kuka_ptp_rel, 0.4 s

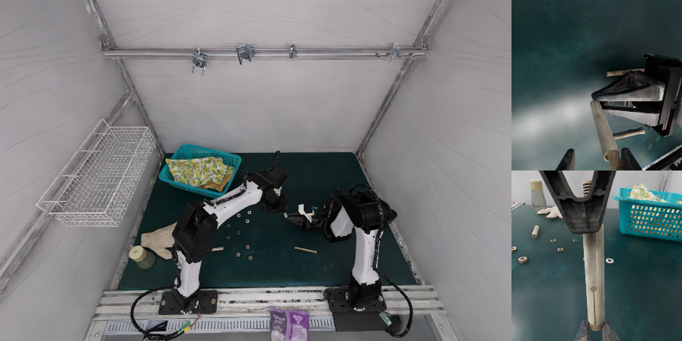R joints 9 123 30 76 -71 -20, 305 -88 57, 15 98 -10, 99 -15 7, 10. L joints -45 111 93 -50 14 -40, 299 -48 128, 9 -43 -90, -15 -90 41, 34. Camera -126 68 882, 65 -2 -76, -2 -100 1

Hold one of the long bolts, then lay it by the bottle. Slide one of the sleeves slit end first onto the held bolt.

R: PTP_REL {A1 -0.21, A2 -0.45, A3 -0.27, A4 -0.21, A5 -0.14, A6 -0.09}
R: GRIP(0.0)
L: PTP_REL {A1 0.08, A2 0.02, A3 0.18, A4 -0.23, A5 -0.08, A6 -0.02}
L: GRIP(33.5)
